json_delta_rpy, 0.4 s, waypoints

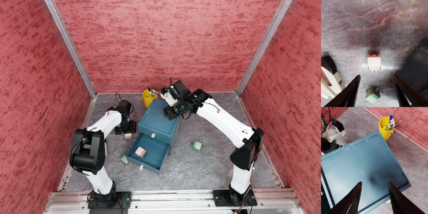R 353 2 255, 43 32 -84, 63 -78 2, 54. L 342 251 80, 18 1 -98, 10 -100 1, 67. Camera -141 57 880, 65 -1 -76, -2 -100 0

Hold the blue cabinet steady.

{"right": {"position": {"x": 11.2, "y": -7.9, "z": -13.5}, "rotation": {"roll": 3.4, "pitch": -2.3, "yaw": 0.2}, "grip": 0.61}, "left": {"position": {"x": 0.0, "y": 0.5, "z": -0.5}, "rotation": {"roll": 0.2, "pitch": 0.1, "yaw": 0.1}, "grip": 0.76}}
